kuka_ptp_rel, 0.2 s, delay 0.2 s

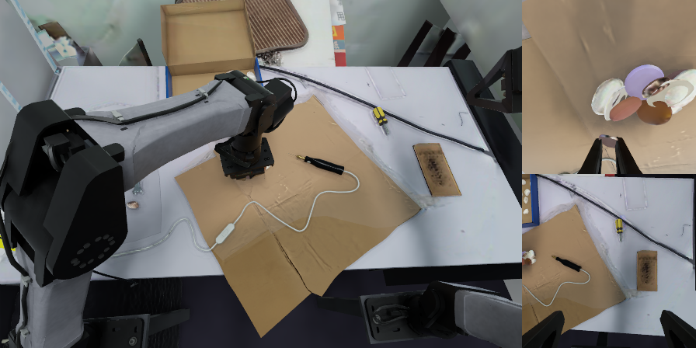R joints -13 77 99 -84 -6 -11, 276 -351 316, 47 2 -88, 1 -100 -2, 92. L joints -45 130 106 -67 1 -56, 309 5 37, -2 1 -100, 20 -98 -2, 14. Camera 61 7 564, 42 -6 -90, -7 -100 3

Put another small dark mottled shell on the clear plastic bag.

L: PTP_REL {A1 0.81, A2 -2.41, A3 -3.27, A4 0.77, A5 0.27, A6 0.84}
L: GRIP(11.1)
